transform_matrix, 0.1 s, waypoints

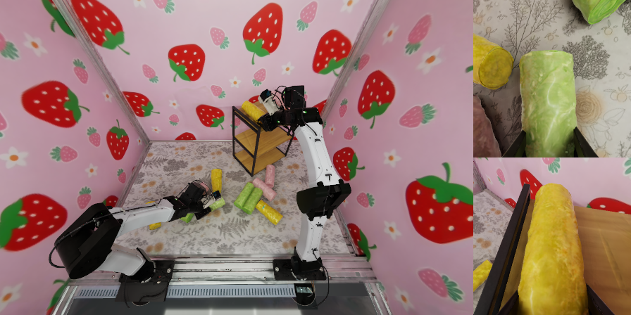R 525 -180 371, 70 45 -55, 61 -78 14, 50. L 260 85 38, 35 -37 -86, -88 -45 -16, 41. Camera -52 -56 799, 64 0 -77, -1 -100 0
right matrix: 0.370 0.607 0.703 0.525 0.436 -0.782 0.446 -0.180 0.820 0.141 -0.554 0.371; gripper: 0.050
left matrix: 0.328 -0.879 0.347 0.260 -0.812 -0.450 -0.372 0.085 0.483 -0.160 -0.861 0.038; gripper: 0.041

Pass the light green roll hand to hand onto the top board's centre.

right matrix: 0.359 0.590 0.723 0.534 0.432 -0.792 0.431 -0.183 0.827 0.157 -0.540 0.370; gripper: 0.072
left matrix: 0.171 -0.961 0.217 0.281 -0.826 -0.260 -0.500 0.043 0.536 -0.093 -0.839 0.125; gripper: 0.016
